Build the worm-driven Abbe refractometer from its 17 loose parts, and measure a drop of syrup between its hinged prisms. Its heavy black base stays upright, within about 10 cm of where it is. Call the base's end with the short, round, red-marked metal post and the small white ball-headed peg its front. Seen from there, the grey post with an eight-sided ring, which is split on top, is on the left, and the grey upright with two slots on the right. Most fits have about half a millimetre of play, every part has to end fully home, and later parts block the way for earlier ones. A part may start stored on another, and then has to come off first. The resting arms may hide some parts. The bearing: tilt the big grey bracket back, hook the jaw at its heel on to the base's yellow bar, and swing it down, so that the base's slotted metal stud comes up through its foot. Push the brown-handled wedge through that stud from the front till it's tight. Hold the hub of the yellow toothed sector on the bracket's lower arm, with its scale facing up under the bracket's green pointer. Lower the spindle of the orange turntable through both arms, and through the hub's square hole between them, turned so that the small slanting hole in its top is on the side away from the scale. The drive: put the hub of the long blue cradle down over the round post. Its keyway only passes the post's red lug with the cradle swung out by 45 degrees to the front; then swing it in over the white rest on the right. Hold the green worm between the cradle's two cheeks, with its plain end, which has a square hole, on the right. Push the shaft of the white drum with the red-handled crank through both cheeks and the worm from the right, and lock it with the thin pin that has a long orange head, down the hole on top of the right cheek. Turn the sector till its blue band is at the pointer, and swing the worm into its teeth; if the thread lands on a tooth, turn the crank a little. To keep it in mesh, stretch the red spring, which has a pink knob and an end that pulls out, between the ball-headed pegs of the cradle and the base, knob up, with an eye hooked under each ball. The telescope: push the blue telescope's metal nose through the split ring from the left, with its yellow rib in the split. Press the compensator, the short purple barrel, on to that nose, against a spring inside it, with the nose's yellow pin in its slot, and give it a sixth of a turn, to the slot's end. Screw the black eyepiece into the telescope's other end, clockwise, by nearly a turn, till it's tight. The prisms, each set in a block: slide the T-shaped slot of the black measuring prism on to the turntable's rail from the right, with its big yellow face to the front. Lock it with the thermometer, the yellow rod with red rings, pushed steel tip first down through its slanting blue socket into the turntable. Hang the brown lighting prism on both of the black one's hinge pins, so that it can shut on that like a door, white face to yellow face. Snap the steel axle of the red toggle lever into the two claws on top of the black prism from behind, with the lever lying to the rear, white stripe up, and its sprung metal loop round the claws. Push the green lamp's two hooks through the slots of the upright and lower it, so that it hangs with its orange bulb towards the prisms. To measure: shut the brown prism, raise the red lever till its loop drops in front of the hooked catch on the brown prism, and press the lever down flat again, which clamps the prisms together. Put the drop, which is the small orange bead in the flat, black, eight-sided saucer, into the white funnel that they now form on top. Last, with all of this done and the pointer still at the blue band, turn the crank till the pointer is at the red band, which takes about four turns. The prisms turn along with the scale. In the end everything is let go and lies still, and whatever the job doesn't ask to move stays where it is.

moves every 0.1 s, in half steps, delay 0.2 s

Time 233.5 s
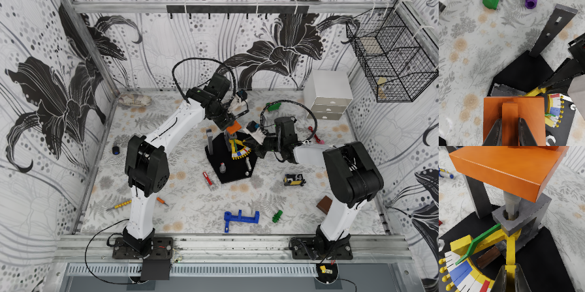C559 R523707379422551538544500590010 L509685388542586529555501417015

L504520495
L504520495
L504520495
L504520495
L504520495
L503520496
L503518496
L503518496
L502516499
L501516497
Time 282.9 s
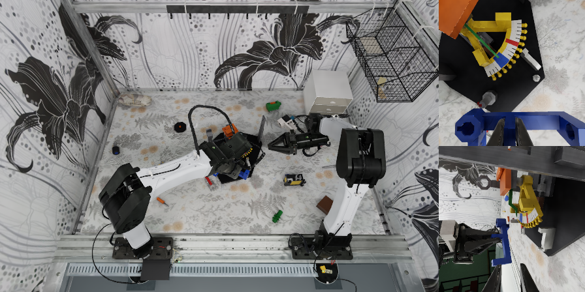C559 R545696367404527496526596512021 L510699349522590538585501448009

hold
R499504498
R499504498
R500504500
L503490505503500496490
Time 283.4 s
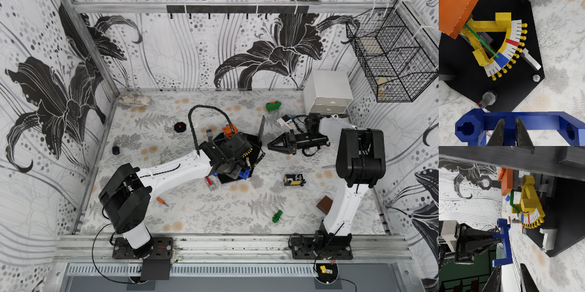C559 R545696367404526496526596512021 L510699349522590538585501448009

L503482510508500493491
L507474512509500491491
L509466513512500489491
L508468511510500490491
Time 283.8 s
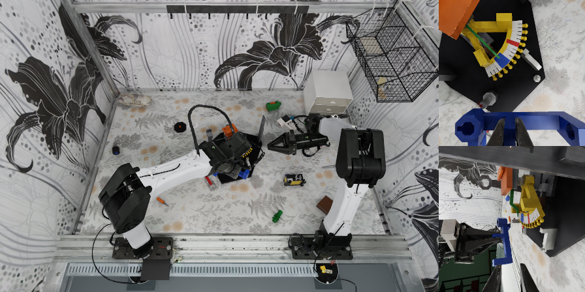C559 R545696367404526496525596512021 L510699350522589539585501448009

L507470510510500490491
L504474507510500493491
L504476507508500493491
L503478505508500493490
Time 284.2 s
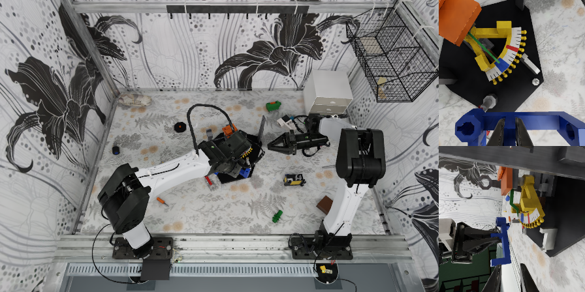C559 R545696367404526496525596512021 L511698351524588540585500448009

L503478505508500493491
L502480504506500494491
L502480504506500494491
L502480504506500494490
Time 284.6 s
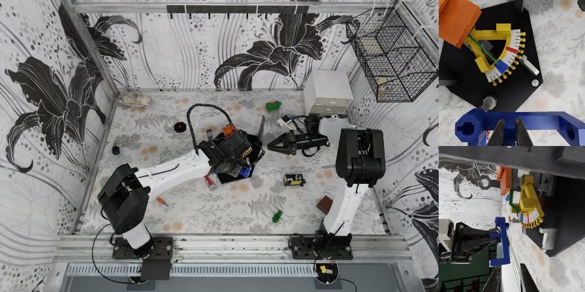C559 R545696367404526496525596512021 L511697351525588540585500447009

L502480504506500494491
L502480504506500494491
L502480504506500494491
L502482504506498494491
L499490503
hold
L496504502
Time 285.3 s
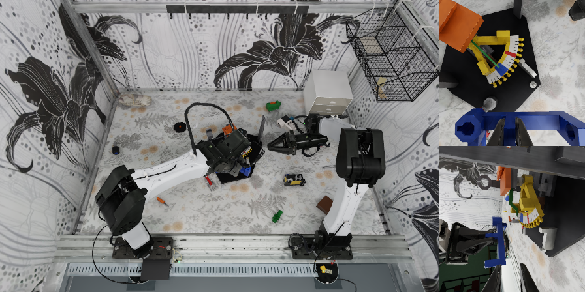C559 R545696367404526496525596512021 L511694351527586542585499447009

L496506500
L496506500
L496506500
L496506500
L496506500
L496506500
L496506500
L497506499
L497506499
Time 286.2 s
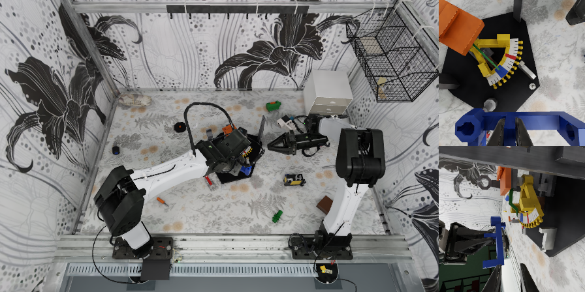C559 R545696367404526496525596512021 L511694351527586543585499447009

L499504498
L499504498
L499504498
L499504498
L499504498
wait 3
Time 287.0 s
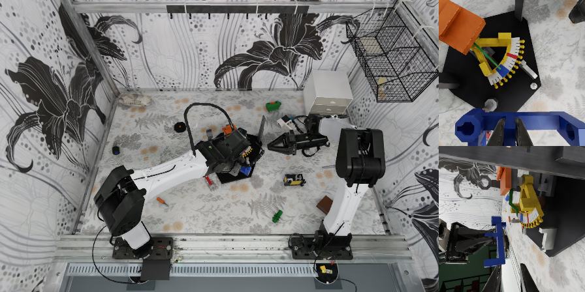C559 R545696367404526496525596512021 L511695351527586543585500447009

hold
L502506499
L502510499
L504514498
L504516498
L505518497
L505520497
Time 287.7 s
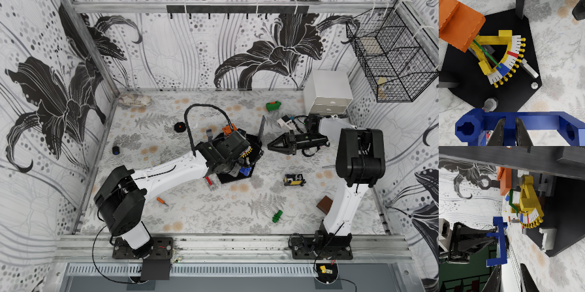C559 R545696367404526496525596512021 L511696351527586543585500448009

L506520499
L504520500
L504516500
L504514500
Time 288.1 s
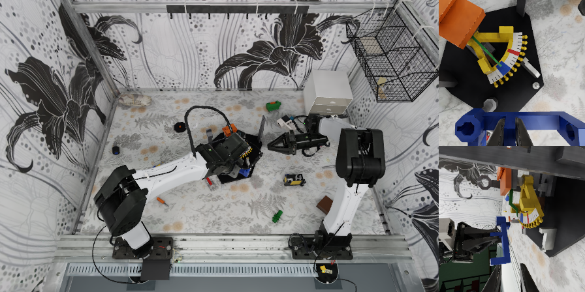C559 R545696367404526496525596512021 L510698351527586544586499449009

L506512499
L504510500
L504512498
L504512498
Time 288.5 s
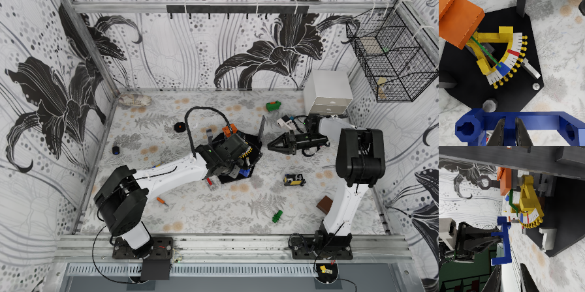C559 R545696367404526496525596512021 L511698351527586544586499449009

L504512498
L504512498
L504512498
L504512498
L504512498
L504512498
L504512498
L504510498
L504506498
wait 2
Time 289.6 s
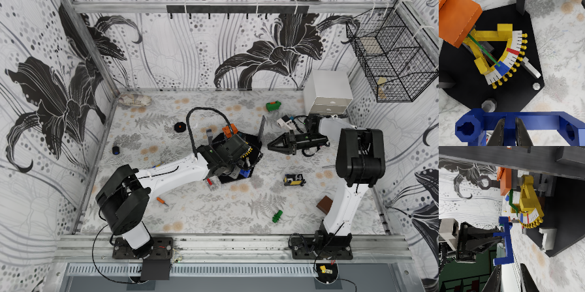C559 R545696367404526496525596512021 L511700351526586543586500448009

hold
L501504502
L501508502
L501508502
L498508501
L497508499
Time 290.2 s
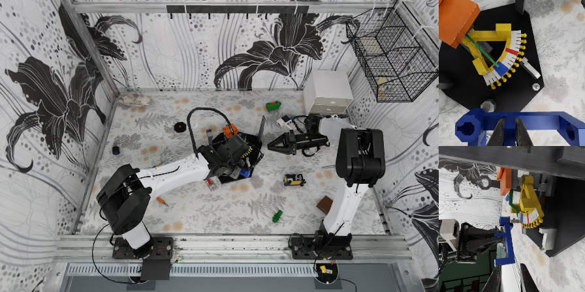C559 R545696367404526496525596512021 L511700352527586543586499448009

L496508497
L496508497
L495508496
L494508497
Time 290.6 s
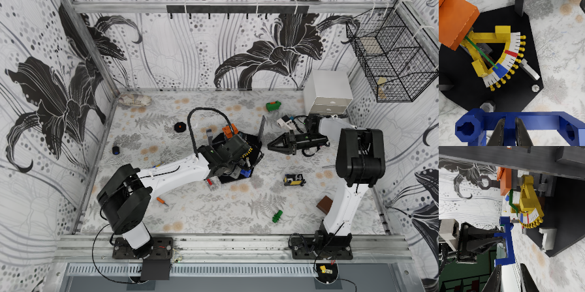C559 R545696367404526496525596512021 L512700352527586544586499448009

L495508496
L496508497
L496506497
L496506497
L496506497
L496506497
L496506497
L496506497
L496506497
L497504499
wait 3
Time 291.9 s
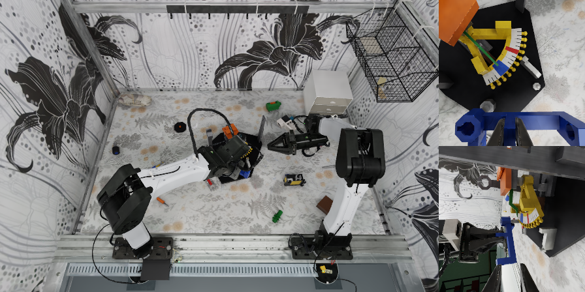C559 R545696367404526496525596512021 L511701351526586543586500448009

L500504500
L500508500
L500508500
L501506502
hold
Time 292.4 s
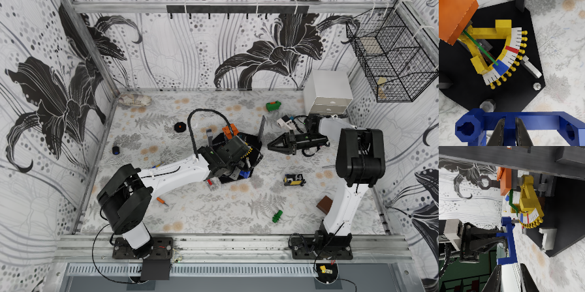C559 R545696367404526496525596512021 L511702351526586543586500448009

hold
hold
hold
L499502498
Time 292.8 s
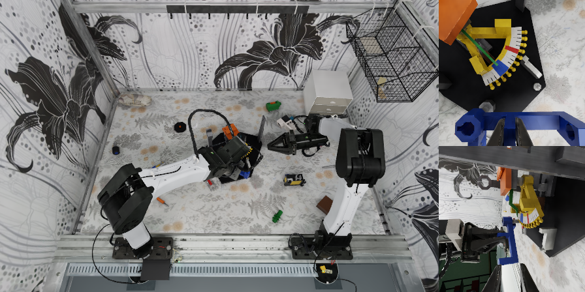C559 R545696367404526496525596512021 L511702351527586543586500448009

L499504498
L497506499
L500506500
L500506500
L500506500
L500504500
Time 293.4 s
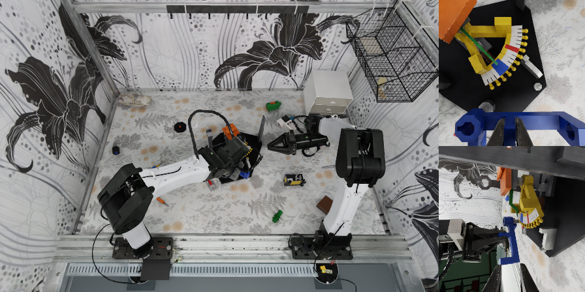C559 R545696367404526496525596512021 L511703351527586543586500448009

hold
hold
hold
hold
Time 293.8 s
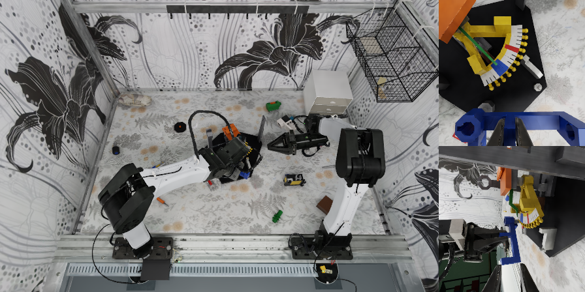C559 R545696367404526496525596512021 L511704351527586543586500448009

hold
L499508498
L499512498
L499518498
L500518500
L500514500
L500508500
hold
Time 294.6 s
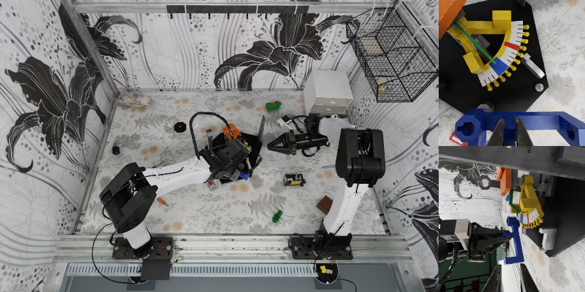C559 R545696367404526496525596512021 L511706351527586543585500448009

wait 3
L500504500
L500508500
L500514500
L500516500
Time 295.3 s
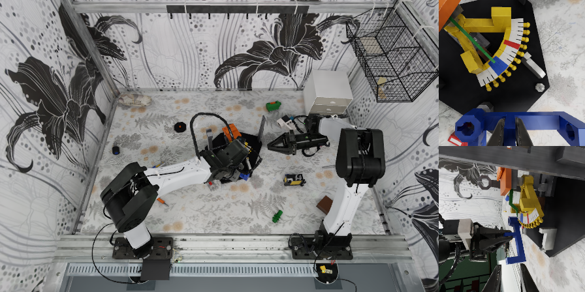C559 R545696367404526496525596512021 L511707351527586543586500448009

L500516500
L500516500
L500516500
L500516500
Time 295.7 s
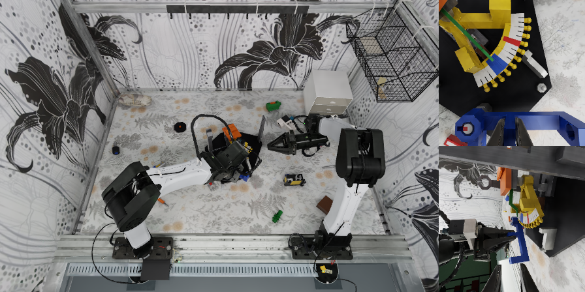C559 R545696367404526496525596512021 L511710351527586543586499448009

L500516500
L500516500
L500510500
L499508498
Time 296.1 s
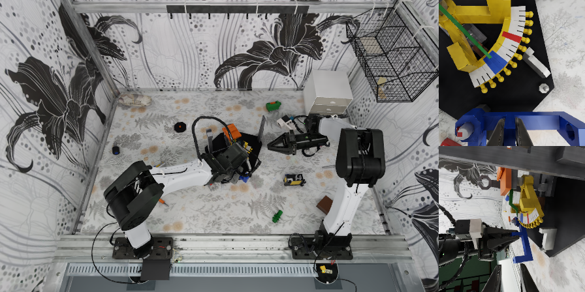C559 R545696367404526496525596512021 L511712351527586543586500448009

L499506498
L499506498
L499506498
L499506498
L499506498
L499506498
L499506498
L497506499
L499506498
L499506498
L501506497
L501506497
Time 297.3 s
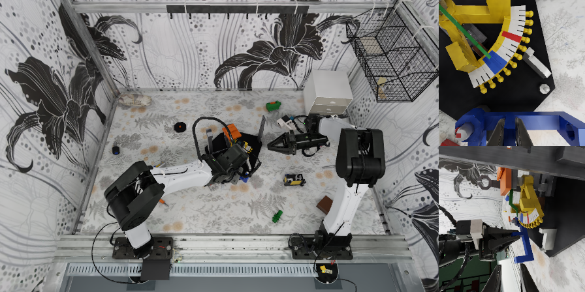C559 R545696367404526496525596512021 L511712351526586544586500448009

L501506497
L501504502497490499490
L504500507497476499491
L504500511497464499491
L502500517496456502491
L502500517497454499491
L501498518497452499491
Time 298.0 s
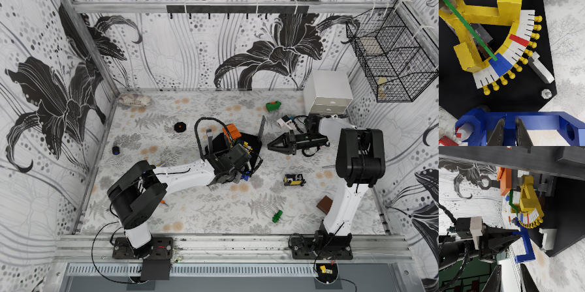C559 R545696367404526496525596512021 L512712353520586547592500460009

L499500519497452499491
L499500519497452499491
L498498517499452498491
L499498514499452498491
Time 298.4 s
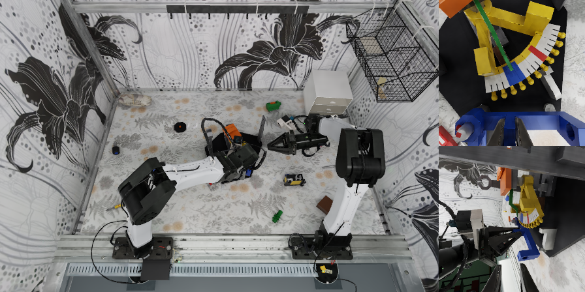C559 R545696367404526496525596512021 L512712355509586550598500482009

L497498511499466498491
L497498506499478498491
L499498503499488498491
L500500500498494501491
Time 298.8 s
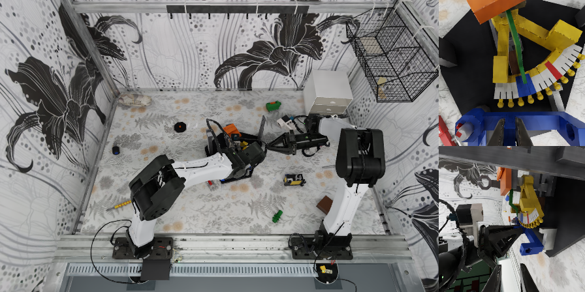C559 R545696367404526496525596512021 L512712357501586551600500500009

hold
hold
hold
L500500500498498501514
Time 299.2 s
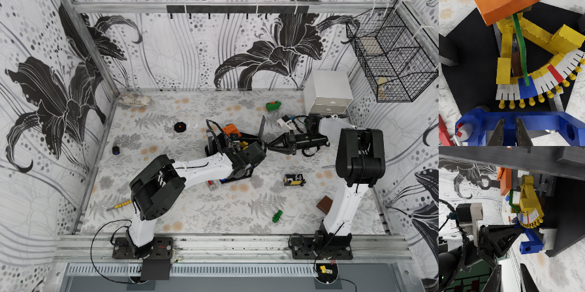C559 R545696367404526496525596512021 L512712357500586551600499501009

L498500501500500500511
L498498501502500499509
L498492501
L499476489
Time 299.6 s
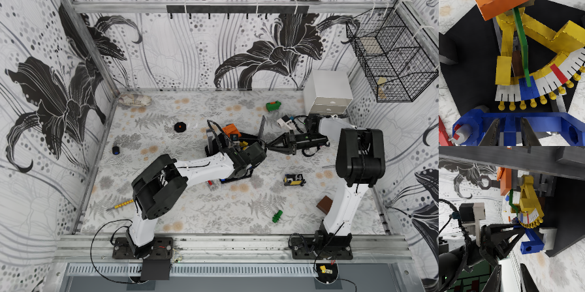C559 R545696367404526496525596512021 L512713357499586551600500502020

L497460479
L495446471
L496430468
L497428479
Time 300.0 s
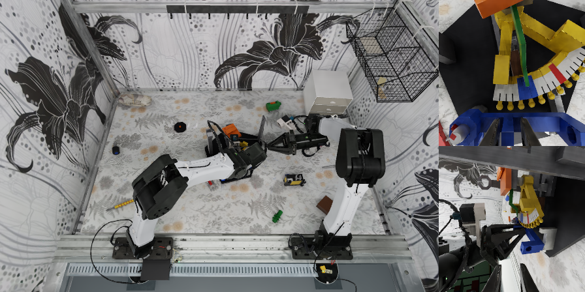C559 R545696367404526496525596512021 L513713355499587550600500503020

L498434492506502494500
L496448500505502497500
L496458500
L496458500
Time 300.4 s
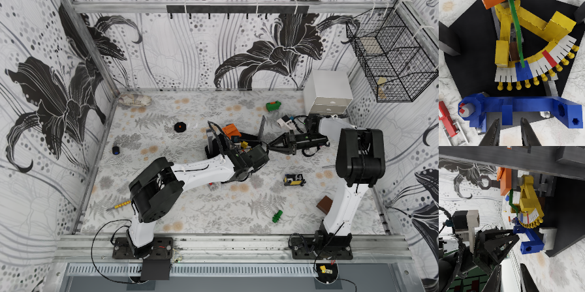C559 R545696367404526496525596512021 L513710353499587550600500502020

L498458501505502497500
L499458503507502496500
L500456504507502496500
L500458504507502496500
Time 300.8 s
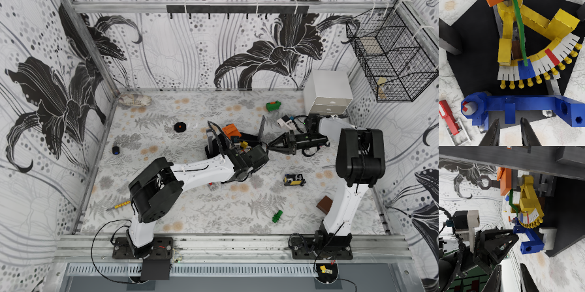C559 R545696367404526496525596512021 L512710352498587549600501502020

L500456504507502496500
L500458504507502496500
L500458504507502496500
L500456504507502496500
L500500500500500500500
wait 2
L497494499
L499490498
L499492498
L500498500
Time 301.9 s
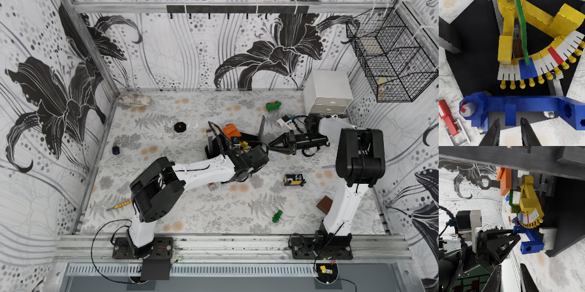C559 R545696367404526496525596512021 L512711352498587549600501503020

L500500500
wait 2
L496502497
L496502497
L496500497
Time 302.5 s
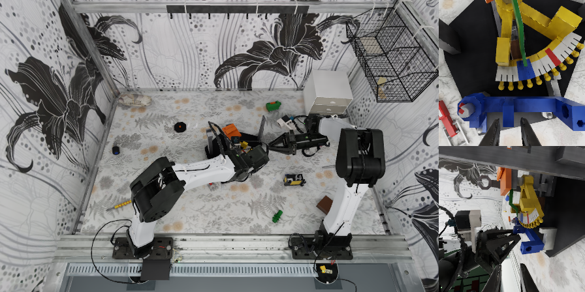C559 R545696367404526496525596512021 L513711352498587549600500503020

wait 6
L497488499
L498474501504500498500
L501474502
L501474502
L501474502
L501474502
L501474502
L501474502
L502476504
L502486504
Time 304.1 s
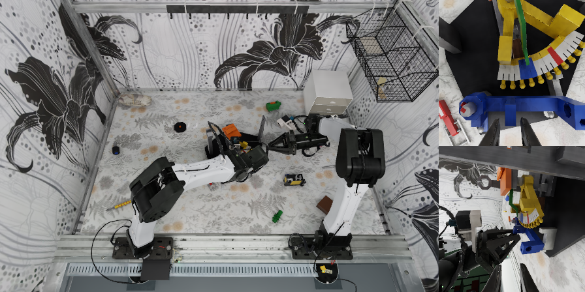C559 R545696367404526496525596512021 L512710352498587549600500503020

L502492504
L502496504
L502496504
L502496504
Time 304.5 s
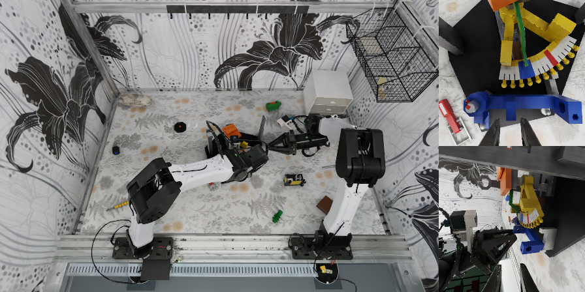C559 R545696367404526496525596512021 L512709352499587550600500502020

L502496504
L504496503
L504496503
L502496504
L502496504
L502496504
L503482505
L501468506505502497500
L503468505505502497500
L504472507505502497500
L504484507
L503492505
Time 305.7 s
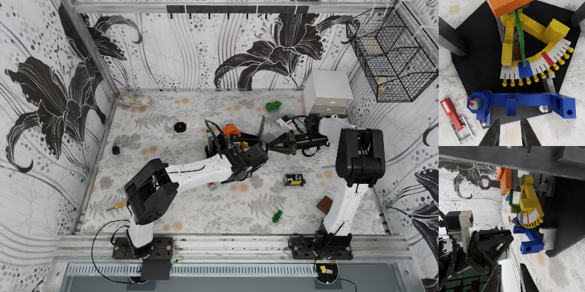C559 R545696367404526496525596512021 L512705352501586550600498502020

L503494505
L504494507
L504494507
L504494507
L504494507
L504494507
L504494507
L504494507
L503496505
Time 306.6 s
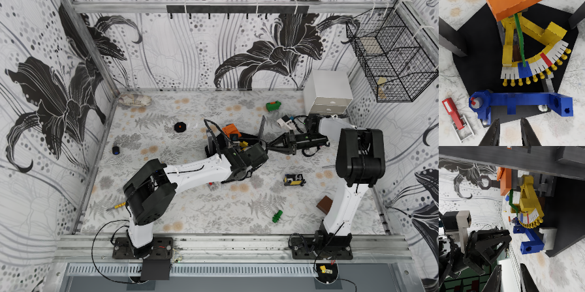C559 R545696367404526496525596512021 L512705352500586551600498502020

hold
hold
hold
R511472496 L501484481
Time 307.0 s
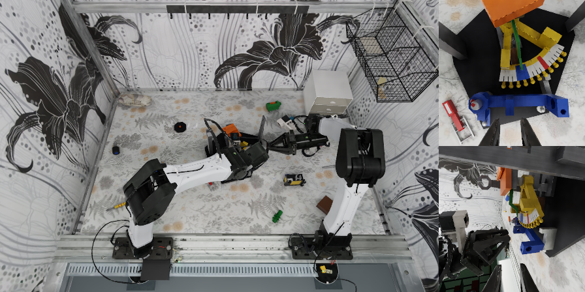C559 R545696367404526496525596512021 L512704353501586552600498501020

R524444494499500498500 L502466462500502500500
R522434474487498480500 L522458431500514500500
R519434451473496462500 L541454407501522497500
R520470437462500443500 L558472398499532498505
R527502440458506432500 L565492398498536501505
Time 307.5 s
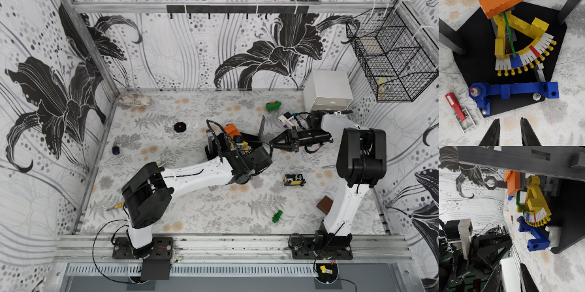C559 R547689366405531494530595509021 L516699344504585552600499493020

R538540452456516424500 L567512402498540501509
R550564462456526419500 L570520403498542501507
R565574474462536418500 L570532403498544501510
R577574487471542418500 L572542402496544502507
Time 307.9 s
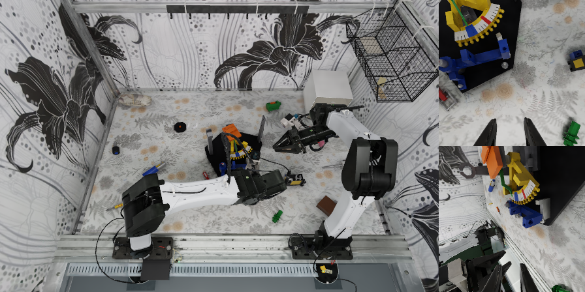C559 R550690359418557489558581491021 L527698327516585550596499471030

R587566501483550418507 L566552407496542505508
R593560511489554422507 L561558412496540505505
R601552518496560422508 L554558423496534502500
R606546524502564424505 L552556433496530500500
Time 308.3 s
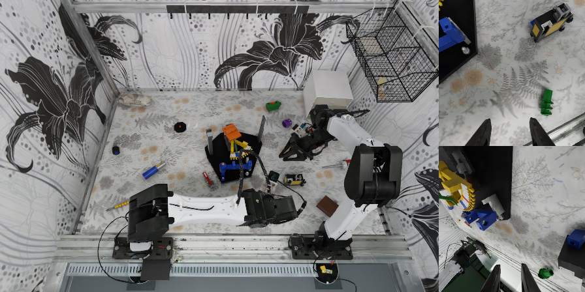C559 R560701356442581492578553467027 L537702312525585547587501451041

R615536526508568427507 L544562451496524500500
R617528527512570430500 L536568467494518501500
R621518530518574433506 L528568485494512501500
R624510531524576435500 L520566496495508503500
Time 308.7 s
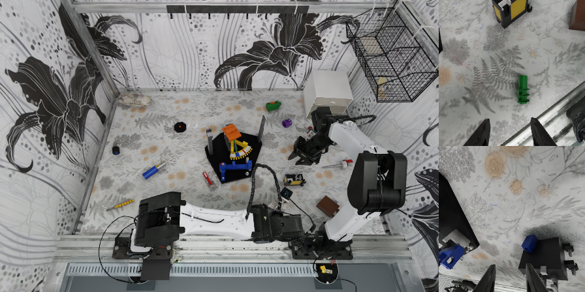C559 R572708358471596502579526445035 L544707304532584543580501440041

R625500530529576436506 L513560500495504503500
R629492528532578437500 L509556500495504503500
R630484525535578440506 L503546496495502503500
R630478521539578442505 L498538496493502504500
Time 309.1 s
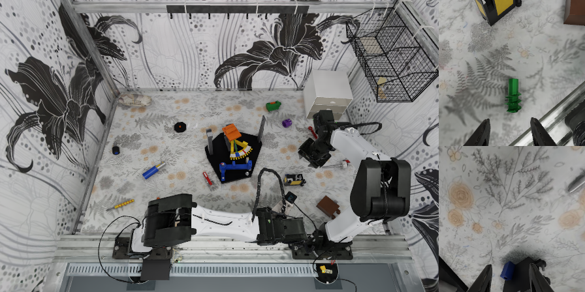C559 R586711360500599514563511423042 L548712304533584543578501437041

R630474513544578442500 L494536497494502506500
R630468509548578442500 L494536497494502506500
R627472504549576444500 L494536497494500506500
R624474503550574445500 L492536498494500506500
